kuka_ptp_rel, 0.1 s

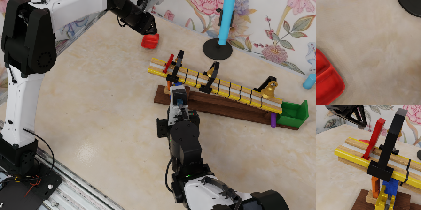R joints 50 101 39 54 11 1, 334 35 152, 78 61 -14, 62 -78 1, 0. L joints 0 126 112 -41 17 9, 562 255 131, 54 -28 -79, -29 -95 14, 23. Camera -7 -140 714, 46 30 -83, 54 -84 -1

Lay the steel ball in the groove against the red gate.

L: PTP_REL {A1 -0.14, A2 -1.55, A3 -1.28, A4 -0.83, A5 1.78, A6 2.67}
L: GRIP(0.0)
